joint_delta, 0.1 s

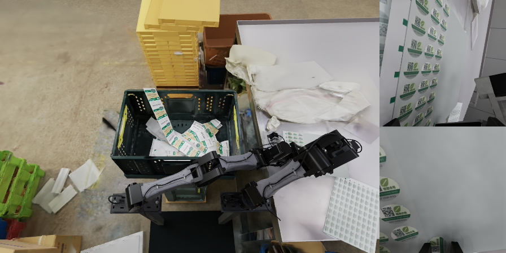R joints -67 120 74 -44 1 -48, 144 -564 20, -1 0 -100, -33 -94 1, 19. L joints -73 172 147 2 -1 -90, 216 -489 51, 27 -87 -41, 11 -39 91, 80. Camera -158 1 1008, 48 0 -88, -1 -100 -1

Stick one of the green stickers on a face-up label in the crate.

R501502498497494505495 L501509502494508500499
